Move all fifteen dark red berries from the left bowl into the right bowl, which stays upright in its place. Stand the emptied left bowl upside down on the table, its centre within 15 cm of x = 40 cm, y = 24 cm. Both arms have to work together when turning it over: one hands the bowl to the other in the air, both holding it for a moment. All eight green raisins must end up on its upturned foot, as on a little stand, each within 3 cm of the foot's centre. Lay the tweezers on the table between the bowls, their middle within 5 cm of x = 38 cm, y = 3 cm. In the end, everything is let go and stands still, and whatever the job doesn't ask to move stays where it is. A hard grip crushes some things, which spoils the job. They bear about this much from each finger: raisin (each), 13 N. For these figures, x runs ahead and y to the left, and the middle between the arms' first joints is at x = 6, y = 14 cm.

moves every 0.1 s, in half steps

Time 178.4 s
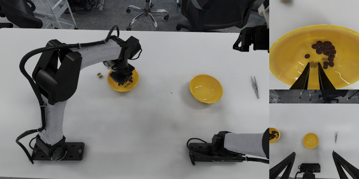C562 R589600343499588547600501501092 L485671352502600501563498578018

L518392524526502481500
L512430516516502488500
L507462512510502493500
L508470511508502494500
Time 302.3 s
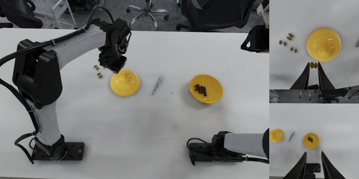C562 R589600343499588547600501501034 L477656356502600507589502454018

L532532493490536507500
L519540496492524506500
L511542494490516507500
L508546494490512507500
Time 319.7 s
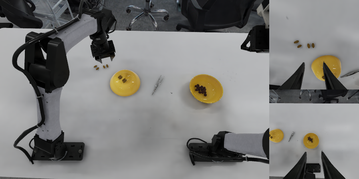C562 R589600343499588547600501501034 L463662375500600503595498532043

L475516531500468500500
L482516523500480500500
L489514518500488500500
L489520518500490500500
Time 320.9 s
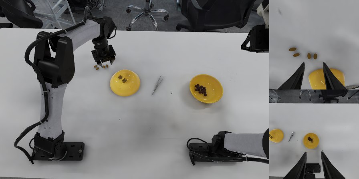C562 R589600343499588547600501501034 L461673377499600498591501542043

L486500511
L487500510
L487498510
L487498510
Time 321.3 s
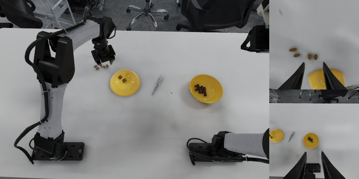C562 R589600343499588547600501501034 L461673377499600498590502543043

L490496510
L494496509
L499494508
L499494506
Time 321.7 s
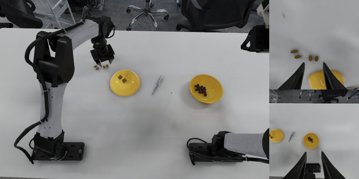C562 R589600343499588547600501501034 L460673378499600498590501544043

L500496503
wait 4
L498506501500502500491
L497512500498504501491
L496516498498504501495
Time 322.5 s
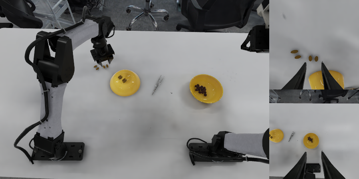C562 R589600343499588547600501501034 L460673379499600498590502544035

L496522498497506502500
L496526498497506502500
L495528496497508502500
L496522498498508501500
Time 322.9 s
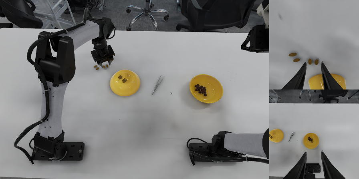C562 R589600343499588547600501501034 L460675379499600498590502544035

L496516495497506502500
L494516492496506501500
L497514492496506501500
L497512492496506501500
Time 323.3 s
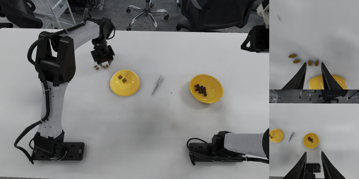C562 R589600343499588547600501501034 L459676379498600498590502543035

L497512492496506501500
L497510492
L498506494
L498504494
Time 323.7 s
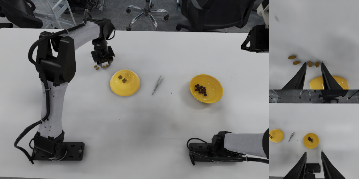C562 R589600343499588547600501501034 L459677379498600498591503541035

L499504496
L499504496
L499504496
L499502496
L500502497
hold
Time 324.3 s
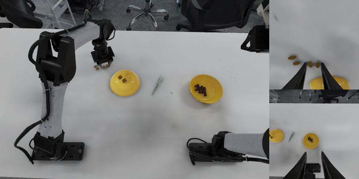C562 R589600343499588547600501501034 L459677379498600497591503541035

hold
hold
L502500499502498499483
L502500499502498499483
L500500497500498500492
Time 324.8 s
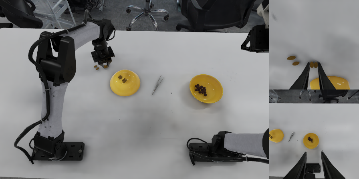C562 R589600343499588547600501501034 L459677379498600497591503541019

hold
hold
hold
L501464504509500498500
L503430510516500495500
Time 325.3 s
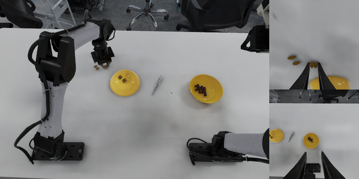C562 R589600343499588547600501501034 L459677378498600497591503541019

L506398518525500494500
L510366530534500489500
L509384528531500492500
L506422521521500494500
